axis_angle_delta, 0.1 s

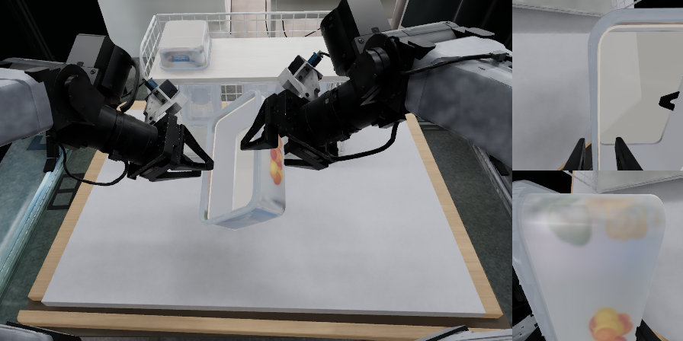R 271 -31 211, 19 69 -69, 16 -72 -68, 60. L 277 67 169, 17 -71 -68, -18 -70 69, 30. Camera -67 -29 556, 66 2 -75, 2 -100 -1

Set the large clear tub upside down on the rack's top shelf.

right position: 0.0 0.0 0.6; rotation: 0.08 -0.92 0.39 2.5; gripper: 1.9
left position: -2.0 3.7 2.4; rotation: 0.13 0.16 -0.98 3.3; gripper: 3.0
